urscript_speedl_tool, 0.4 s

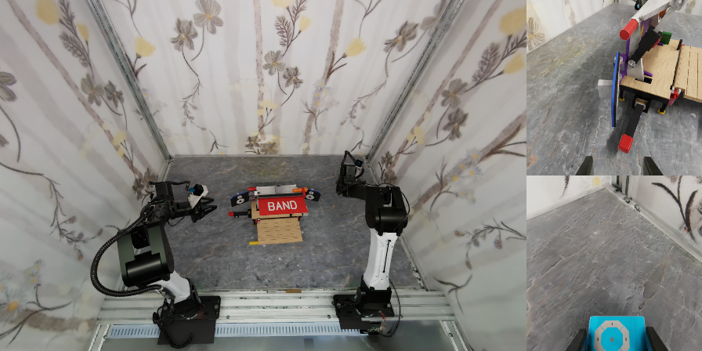R 456 849 680, 50 57 66, 81 -3 -59, 41. L -199 750 469, 82 38 42, 46 -1 -89, 35. Camera 893, 1 77 64, 100 -1 0

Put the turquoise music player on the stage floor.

speedl(in_tool([-0.001, -0.002, 0.000, 0.00, 0.00, 0.00]), a=5) # right
rq_move(158) # right
speedl(in_tool([0.000, 0.000, 0.000, 0.00, 0.00, 0.00]), a=5) # left
rq_move(158) # left
